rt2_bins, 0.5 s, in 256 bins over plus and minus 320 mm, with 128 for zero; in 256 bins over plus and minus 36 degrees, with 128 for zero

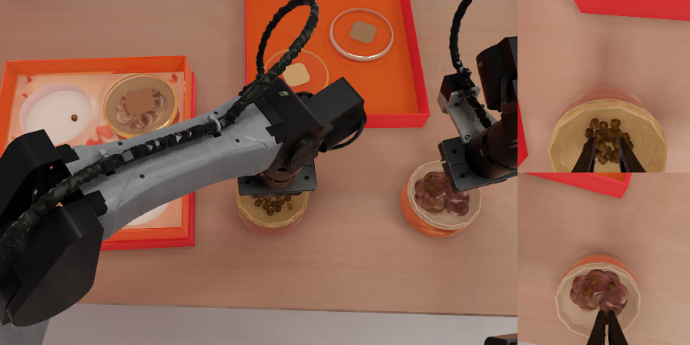R 267 -276 94, 19 2 -98, 25 -97 3, 6. L 266 -18 58, 18 5 -98, 9 -100 -3, 24. Camera -4 0 725, 39 0 -92, 0 -100 0

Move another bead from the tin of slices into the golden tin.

0 124 168 130 129 133 129 255 145 169 153 127 121 124 187
